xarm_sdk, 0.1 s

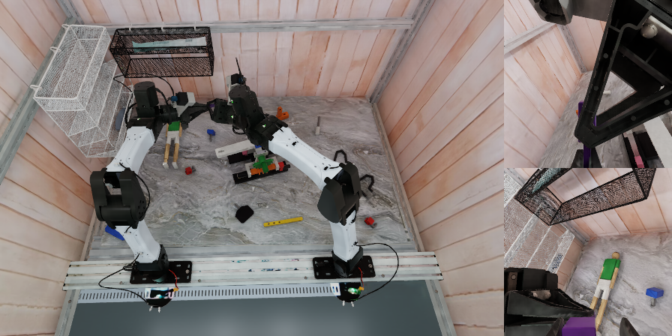R 450 105 313, 69 64 -34, 35 -71 -61, 42. L 454 135 299, 26 -96 -12, -91 -20 -36, 4. Camera -148 -5 966, 49 0 -87, -2 -100 -1
right.set_servo_cartesian([449.7, 105.5, 312.6, -119.5, -45.8, -25.2])
right.set_gripper_position(385)
left.set_servo_cartesian([454.4, 135.3, 298.5, -108.3, -67.5, -147.8])
left.set_gripper_position(37)

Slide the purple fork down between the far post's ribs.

right.set_servo_cartesian([446.7, 104.3, 317.5, -119.2, -45.9, -25.4])
right.set_gripper_position(389)
left.set_servo_cartesian([454.0, 134.7, 298.1, -108.2, -67.4, -147.8])
left.set_gripper_position(0)
